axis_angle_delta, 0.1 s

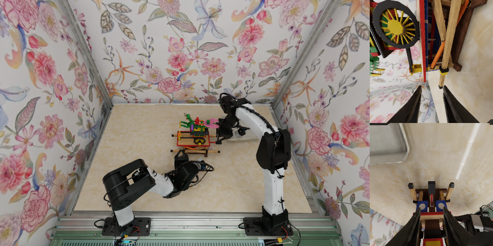R 403 -125 113, -1 27 -96, -100 1 2, 40. L 309 72 88, 96 3 -28, -28 -3 -96, 39. Camera -137 60 876, 64 -1 -77, 0 -100 1

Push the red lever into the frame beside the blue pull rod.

right position: -0.2 -0.5 1.6; rotation: 0.31 -0.95 -0.01 1.0; gripper: 4.0
left position: 0.0 0.0 0.0; gripper: 4.0
